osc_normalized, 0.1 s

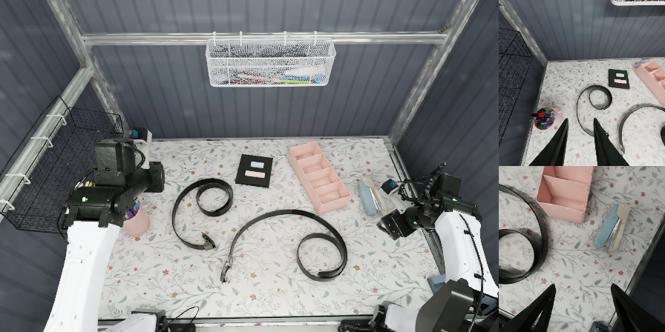R 276 -373 148, 44 17 -88, 49 -87 8, 79. L 328 288 343, 79 -3 -62, -5 -100 0, 34. Camera -111 44 898, 62 0 -78, -1 -100 -1

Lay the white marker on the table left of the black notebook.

[-0.059, -0.039, -0.003, -0.051, 0.050, 0.079, -0.66, -0.053, 0.117, 0.088, 0.002, -0.011, 0.016, 0.27]
